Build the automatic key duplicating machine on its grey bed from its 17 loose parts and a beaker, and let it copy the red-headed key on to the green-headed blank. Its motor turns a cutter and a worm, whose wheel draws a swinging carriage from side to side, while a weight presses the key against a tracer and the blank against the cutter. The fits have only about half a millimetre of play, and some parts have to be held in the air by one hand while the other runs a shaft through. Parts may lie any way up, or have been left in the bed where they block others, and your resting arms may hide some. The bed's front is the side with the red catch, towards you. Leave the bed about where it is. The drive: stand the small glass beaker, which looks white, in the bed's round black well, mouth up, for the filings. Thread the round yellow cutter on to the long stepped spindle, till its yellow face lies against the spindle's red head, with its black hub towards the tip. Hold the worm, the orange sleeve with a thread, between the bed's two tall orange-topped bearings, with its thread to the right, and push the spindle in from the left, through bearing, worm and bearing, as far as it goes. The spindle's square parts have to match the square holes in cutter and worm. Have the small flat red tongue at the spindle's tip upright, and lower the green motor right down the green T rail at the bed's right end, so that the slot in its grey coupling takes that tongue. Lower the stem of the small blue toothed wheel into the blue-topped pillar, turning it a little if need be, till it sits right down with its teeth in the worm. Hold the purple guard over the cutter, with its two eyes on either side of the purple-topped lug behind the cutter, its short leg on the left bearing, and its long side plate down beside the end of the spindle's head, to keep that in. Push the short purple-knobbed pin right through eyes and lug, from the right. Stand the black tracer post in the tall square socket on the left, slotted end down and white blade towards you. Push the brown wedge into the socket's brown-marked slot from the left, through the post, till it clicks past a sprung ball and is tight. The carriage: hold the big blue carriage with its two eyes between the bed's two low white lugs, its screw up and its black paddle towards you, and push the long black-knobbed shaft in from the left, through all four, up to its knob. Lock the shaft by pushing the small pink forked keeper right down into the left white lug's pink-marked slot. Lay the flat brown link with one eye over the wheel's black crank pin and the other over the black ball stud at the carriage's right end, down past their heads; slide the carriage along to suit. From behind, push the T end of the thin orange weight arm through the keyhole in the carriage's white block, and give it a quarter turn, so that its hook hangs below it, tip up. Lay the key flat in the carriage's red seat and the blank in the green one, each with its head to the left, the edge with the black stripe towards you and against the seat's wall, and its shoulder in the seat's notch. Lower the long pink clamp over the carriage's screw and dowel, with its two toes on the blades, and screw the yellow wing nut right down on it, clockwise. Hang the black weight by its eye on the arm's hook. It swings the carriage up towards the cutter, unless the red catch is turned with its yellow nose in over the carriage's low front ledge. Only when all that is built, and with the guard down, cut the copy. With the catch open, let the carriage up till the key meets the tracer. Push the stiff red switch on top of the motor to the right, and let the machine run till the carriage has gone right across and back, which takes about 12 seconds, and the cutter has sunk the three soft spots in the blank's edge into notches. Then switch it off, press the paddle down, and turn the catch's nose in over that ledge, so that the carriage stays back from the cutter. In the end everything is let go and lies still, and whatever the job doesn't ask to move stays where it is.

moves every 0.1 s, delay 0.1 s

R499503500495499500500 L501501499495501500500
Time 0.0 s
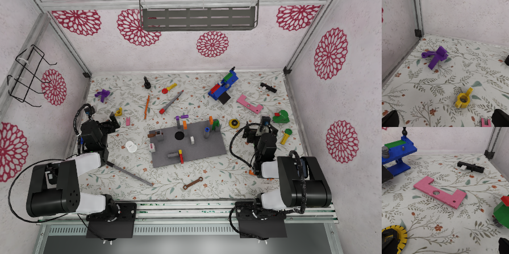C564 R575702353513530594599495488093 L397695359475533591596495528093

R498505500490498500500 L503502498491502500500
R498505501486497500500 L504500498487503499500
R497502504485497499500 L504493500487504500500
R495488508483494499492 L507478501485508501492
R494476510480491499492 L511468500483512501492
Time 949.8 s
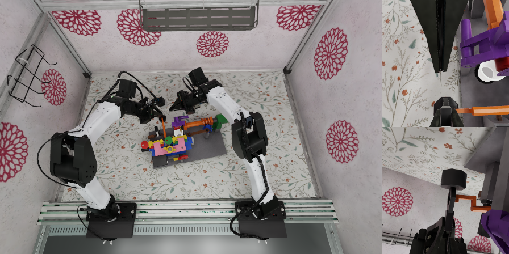C564 R475691363418556489531527409000 L464693359565572523519514403010

hold
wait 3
L500501499
L501501498
L501501497
L501500498
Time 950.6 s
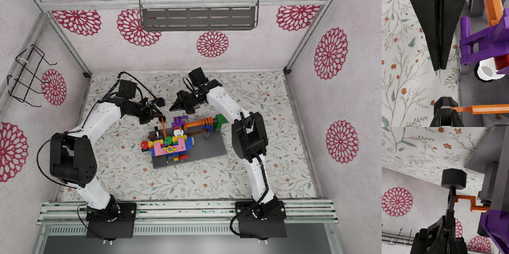C564 R475691362418556488531526409000 L464694359564573523519514403010

L501499499
L501499499
L502500498
L502501497
L502500499
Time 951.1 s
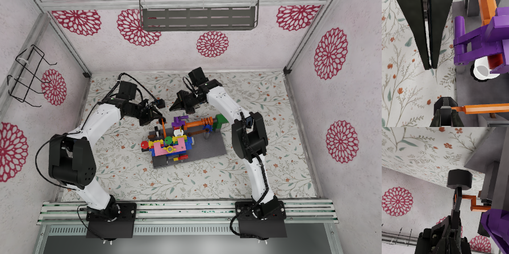C564 R475691363418556489531527409000 L464694357564573522519513403010

L501499502
L501499504
L501499505
L501499505
L501499504
L501499504
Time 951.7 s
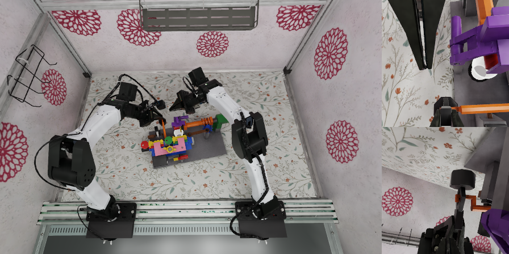C564 R475691363418556489531527409000 L464694356564573523519514403010

L501499503
hold
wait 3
L500501499500499501491
L500501498500498501491
L501502495
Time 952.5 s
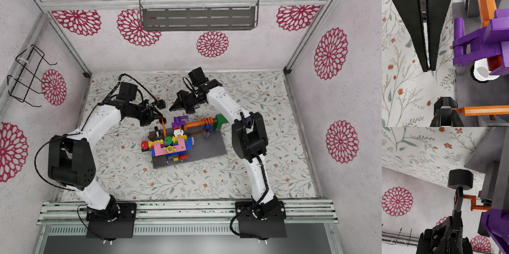C564 R475691363418556489531527409000 L465694357564573524519515403010

L501502492
L500500493
L500499495
L499499498
L499499499
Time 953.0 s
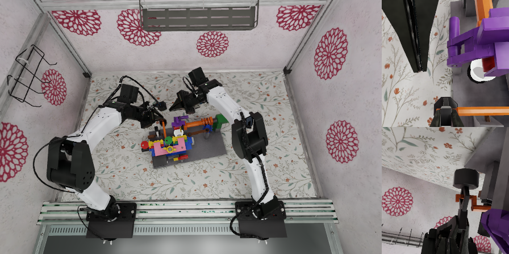C564 R475691363418556489531527409000 L465695355563573524520514403010

L499499499
L499499498
L499499498
hold
hold
hold
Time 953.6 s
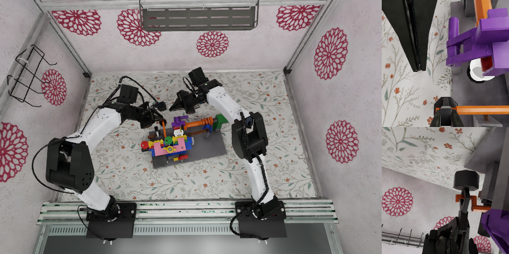C564 R475691363418556489531527409000 L465694355563573525520515403010

hold
L499502500497501500491
L498503500495501498491
L498503500493501498491
L500503501492501497491
L501504502491502496491
L501507502490502495491
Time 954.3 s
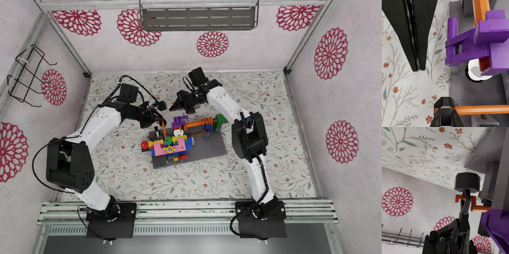C564 R475691363418556489531527409000 L465694354563574523520513403010

L501509501489502494491
L501508500489503494491
L502508502492503494491
L502508504494502495491
L502510504495502495491
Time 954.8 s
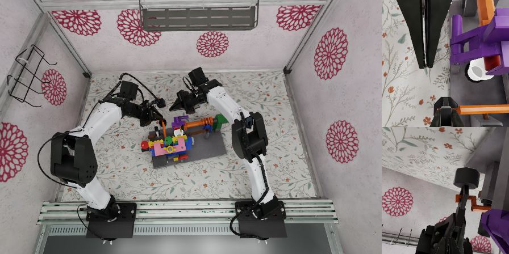C564 R475691363418556489531527409000 L465696356565574518521506402010

L501511505496502495491
L501512506496502496491
L501513506497502496491
L501512505497502497491
L501512504497502497491
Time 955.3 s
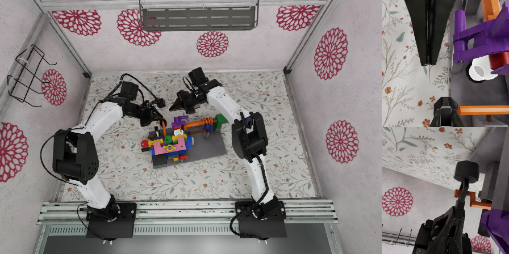C564 R475691363418556489531527409000 L464698357566574517521504402010

L500513503497502497491
L500513503496502497491
L501512503496502497491
L500510502497502496491
L501508501497502496491
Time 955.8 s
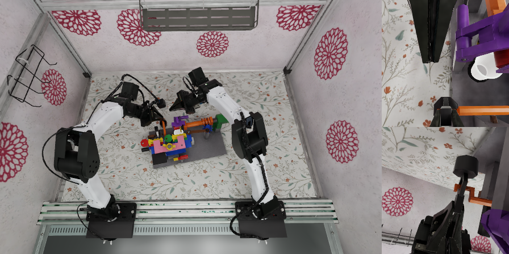C564 R475691363418556489531527409000 L464700358565574516520504402010

L501507501497502496491
L501508501496502497491
L501507500497501497491
L501504499498501498491
L501499498
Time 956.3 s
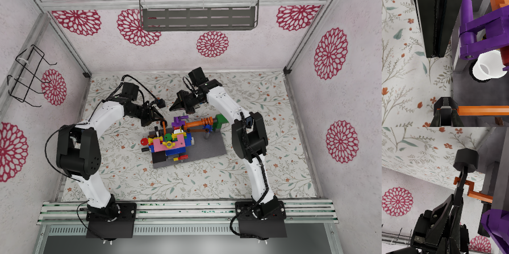C564 R475691363418556489531527409000 L464702358567573515520501402010

L501499498
L501499498
L501500498
L501500498
L501500498
L501500498
L501500498
hold
hold
L500500499
L500500500
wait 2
L499500500500500500514
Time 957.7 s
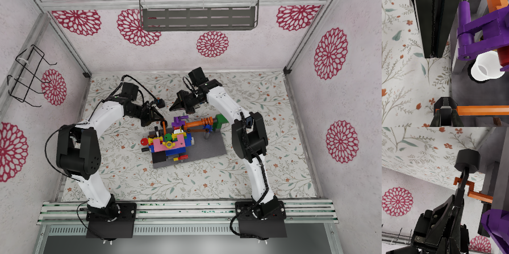C564 R475691363418556489531527409000 L464702358568572514519501402010

L499500501500500500514
L499500501500500500512
L498501501
L498502502
L498502502
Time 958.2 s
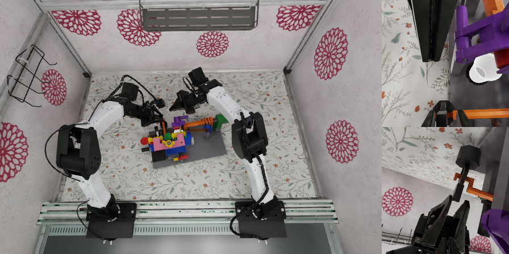C564 R475691363418556489531527409000 L465701358570571513518500402022

L491495497499500502500
L484489492498501502500
L478482494500500502500
L475476498502499501500
L484477499503500501500
L492481498504500500500
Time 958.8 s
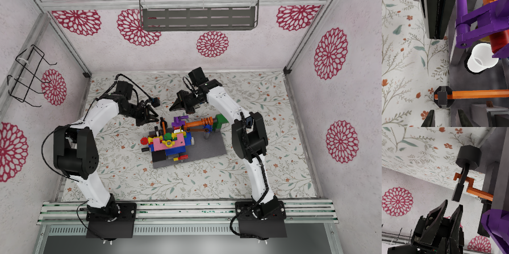C564 R475691363418556489531527409000 L459698357568572512520498402022

L498487496
L499491496
L499493496
L499494496
L499494496
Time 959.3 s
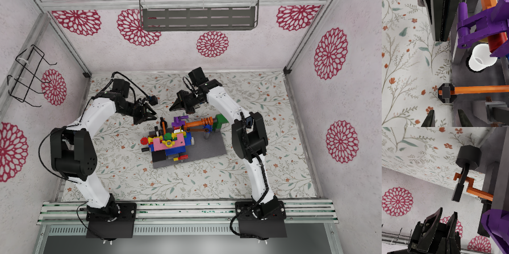C564 R475691363418556489531527409000 L458695358568572514519500402022

L499497497
L499501498
L500503499
L500503499
L500502500
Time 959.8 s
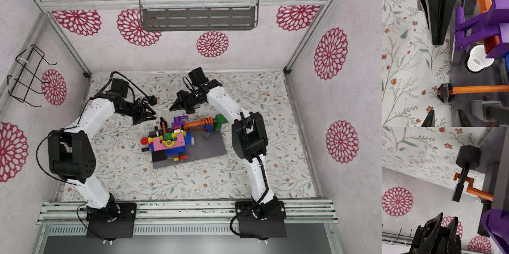C564 R475691363418556489531527409000 L458694357568572514519502402022

hold
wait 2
R506495501506498496500 L499491494492496501500
R512489503511496493500 L498481487486491502500
R518483506517494490514 L500473484482487504500
R522481507521493489508 L503467484482484505500
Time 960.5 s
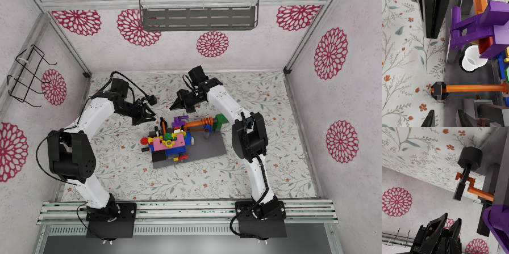C564 R476689363420559491533531411002 L458692354568573511523493403022

R527485506521492488509 L504470483482482507494
R532486506522492487500 L506475480481481508494
R533483506523490487508 L506482479481480509493
R534480505523489486506 L505485480481479510500
R533479504523488486508 L504487480482478511495
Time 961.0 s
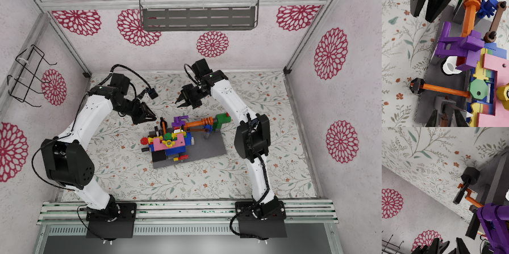C564 R484684367429570499547546425015 L461682348564577507541473413015

R534482502522488485506 L503486481483477511500
R536485500521488484508 L502487481484476511500
R537485500520487484505 L501487482485476511500
R537485500520486483507 L500489482486476511495
R538486500519486482505 L500490482487475512495
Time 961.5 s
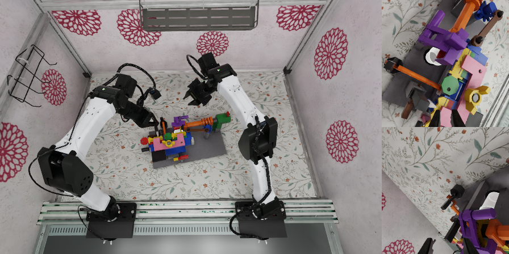C564 R494679368441580508565553446028 L464678339556583503563460433010

R538486498518485482505 L499491482488475512500
R538486497517485481500 L498491482489475512500
R539486497516484481500 L497493483489474512496
R539486496515484481500 L496495483490473512500
R540487495514483480500 L495497483491473512500
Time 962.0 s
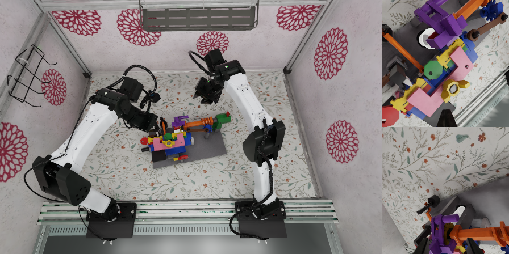C564 R506676368456588516583547469033 L466675331547588502581457460000

R541488494513483480500 L494498483491472512500
R541490492512482479500 L492501482491472512500
R541493491510482479500 L492504483492472512500
R542498489507482478500 L491507483493471512500
R542503488506482478500 L491507484494471512500
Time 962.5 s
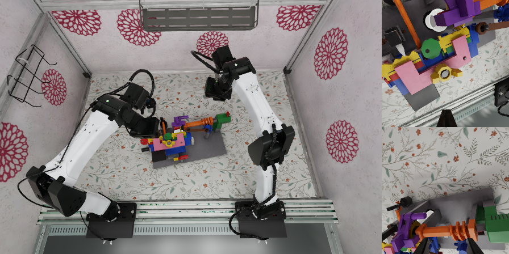C564 R519671367472593524595531494033 L467673323539592503592461490000

R542507487504483478500 L491509486495470511500
R541509486504483478500 L492511489497470511500
R535512487502486482500 L493515492499474509500
R529514488501489485500 L494516497501480507500
R522515491501492489500 L495515501503484506500
